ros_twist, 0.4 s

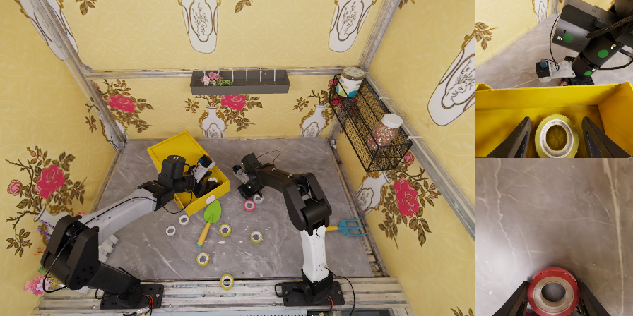R 404 -101 14, 25 22 -94, 65 -76 -1, 51. L 356 36 187, 49 -72 -50, -84 -55 -2, 58. Camera -131 -62 885, 65 0 -76, -1 -100 -2

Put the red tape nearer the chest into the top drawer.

right_twist: {linear: {x: -0.017, y: 0.017, z: 0.163}, angular: {x: 0.08, y: -0.02, z: 0.07}}
right_gripper: {position: 0.047}
left_twist: {linear: {x: -0.060, y: 0.085, z: 0.137}, angular: {x: -0.16, y: -0.27, z: 0.06}}
left_gripper: {position: 0.057}
